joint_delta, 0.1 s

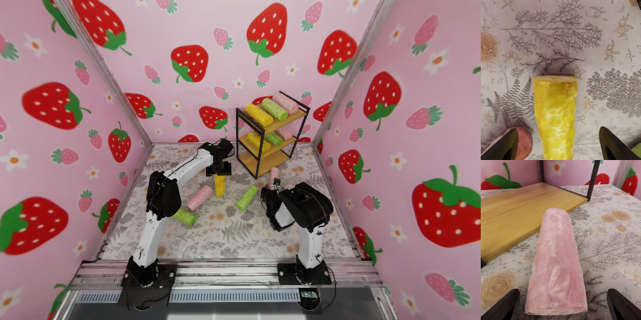R joints 24 115 24 64 35 15, 381 -245 28, 90 -24 -37, -24 -97 4, 83. L joints -33 136 124 -67 -9 -35, 439 53 90, 24 2 -97, 6 -100 -1, 81. Camera -52 -56 799, 64 0 -77, -1 -100 0

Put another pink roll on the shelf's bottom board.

R491543516562485484501 L500500500500500500501
